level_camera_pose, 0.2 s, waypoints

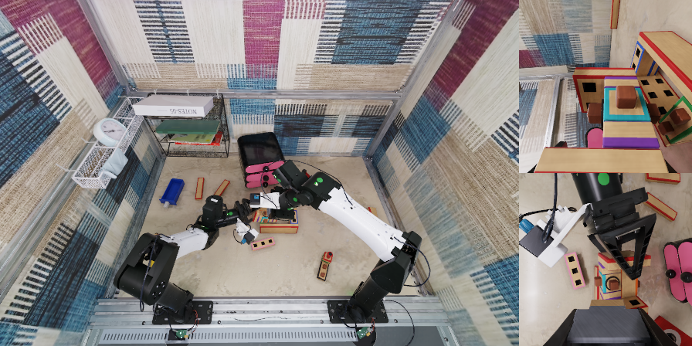R 45 672 377, -45 87 19, -1 -22 98, 51. L -2 756 422, 90 20 38, -20 98 -5, 63. Camera 911, 1 78 63, 100 -1 0
R511668344455587519499478598051 L499689356590520538480598495063

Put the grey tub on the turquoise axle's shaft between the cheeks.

R511667345454587519499478597010 L502680352595508531485596522022
